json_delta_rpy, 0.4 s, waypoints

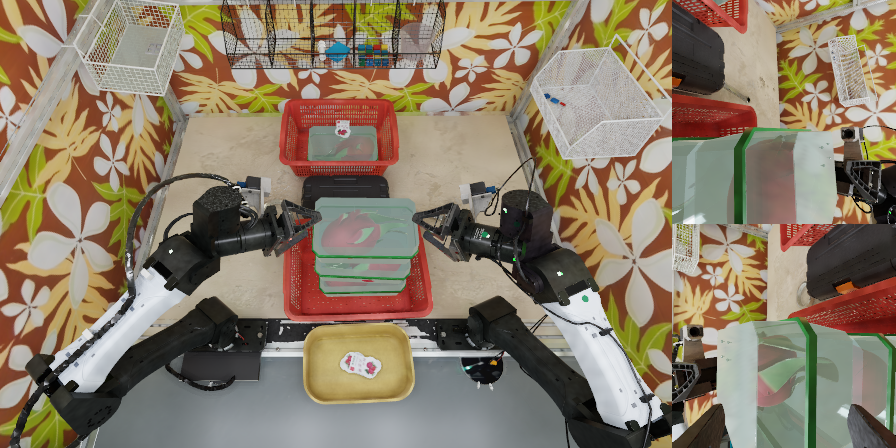R 154 -142 269, 47 78 -41, -1 -46 -89, 76. L 157 88 276, 37 -86 -36, -5 -40 91, 76. Camera -185 27 887, 49 1 -87, 0 -100 -1

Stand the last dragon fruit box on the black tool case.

{"right": {"position": {"x": 27.6, "y": -35.0, "z": 6.5}, "rotation": {"roll": -4.4, "pitch": 2.2, "yaw": 1.0}, "grip": 0.83}, "left": {"position": {"x": 33.3, "y": 42.3, "z": -4.0}, "rotation": {"roll": 5.3, "pitch": 2.0, "yaw": 1.9}}}
